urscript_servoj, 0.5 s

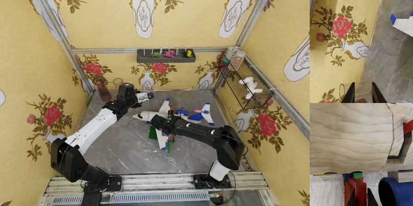R joints 52 98 73 -60 31 57, 267 -101 126, 46 -26 -85, -16 -97 21, 16. L joints -28 88 77 -18 -4 61, 419 92 296, 81 -36 -47, -57 -24 -79, 24. Camera -109 17 849, 64 -1 -77, -2 -100 0
servoj([0.9136, 1.7121, 1.2708, -1.0450, 0.5423, 0.9862]) # right
rq_move(213) # right
servoj([-0.4908, 1.5381, 1.3467, -0.3195, -0.0630, 1.0688]) # left
rq_move(189) # left

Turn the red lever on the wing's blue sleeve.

servoj([0.9130, 1.6866, 1.2685, -1.0532, 0.5358, 0.9861]) # right
rq_move(188) # left
